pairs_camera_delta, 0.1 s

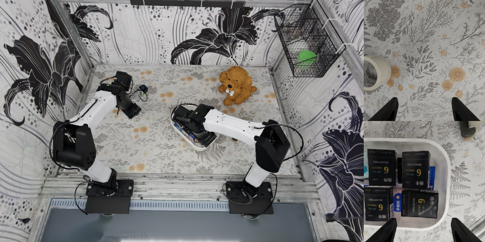R 95 65 905, 20 25 95, 70 64 -32, 69. L -237 -60 959, 7 17 98, 68 71 -17, 68. Camera 940, 1 -50 -86

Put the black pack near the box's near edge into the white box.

R: position x=+31 y=+13 z=-39 rotation rx=-0.4 ry=+0.8 rz=+1.2 grip=+1 | L: position x=+0 y=+0 z=+0 rotation rx=+0.0 ry=-0.1 rz=+0.0 grip=+1
